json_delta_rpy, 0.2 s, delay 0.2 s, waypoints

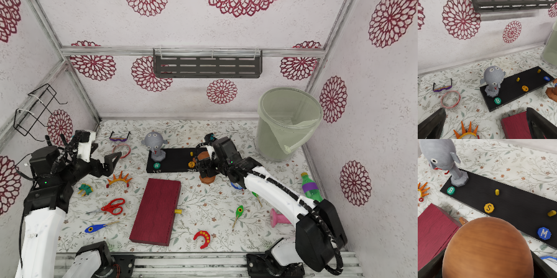R 327 -62 187, 56 46 -69, 50 -85 -16, 83. L 298 284 306, 87 -37 -33, -39 -92 0, 94. Camera -134 -58 887, 64 -1 -77, -1 -100 1

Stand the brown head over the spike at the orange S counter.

{"right": {"position": {"x": 60.7, "y": 37.7, "z": 21.6}, "rotation": {"roll": 1.2, "pitch": -1.5, "yaw": 10.7}, "grip": 0.75}, "left": {"position": {"x": 0.3, "y": 0.1, "z": 0.8}, "rotation": {"roll": 0.1, "pitch": 0.4, "yaw": -0.1}, "grip": 1.00}}
